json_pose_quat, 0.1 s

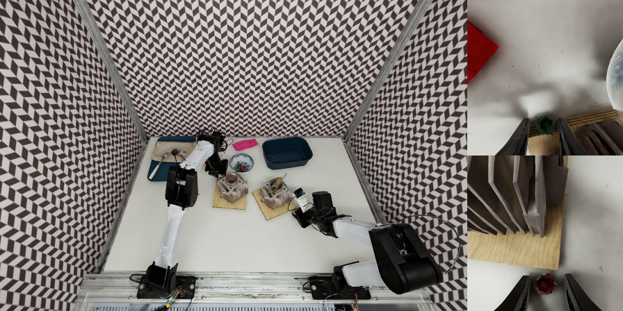R 285 -212 14, 53 31 -79, 50 -86 -1, 35. L 470 131 21, -3 -20 -98, -13 -97 20, 35. Camera -115 61 899, 63 1 -78, 0 -100 -1
{"right": {"position": [0.285, -0.212, 0.014], "rotation": [0.087, -0.913, -0.245, -0.313], "gripper": 0.035}, "left": {"position": [0.470, 0.131, 0.021], "rotation": [0.100, 0.993, -0.065, -0.010], "gripper": 0.035}}

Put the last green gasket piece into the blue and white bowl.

{"right": {"position": [0.285, -0.210, 0.016], "rotation": [0.085, -0.913, -0.248, -0.314], "gripper": 0.036}, "left": {"position": [0.470, 0.128, 0.017], "rotation": [0.101, 0.993, -0.066, -0.014], "gripper": 0.036}}
